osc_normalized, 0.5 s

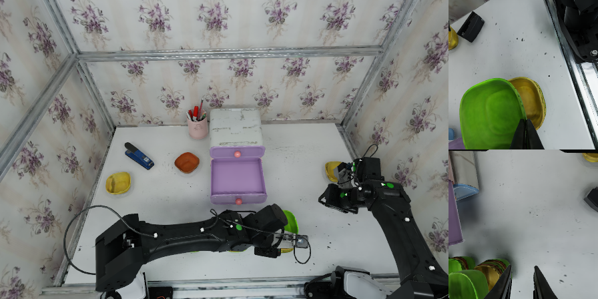R 246 -291 152, 40 25 -88, -18 -92 -35, 26. L 131 -124 134, 18 -62 -77, -93 15 -34, 4. Camera -129 51 877, 64 -2 -77, -3 -100 0

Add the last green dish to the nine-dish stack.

[0.000, 0.000, 0.000, 0.000, 0.000, 0.000, 0.43, -0.034, -0.016, -0.252, 0.066, 0.011, -0.041, 1.00]
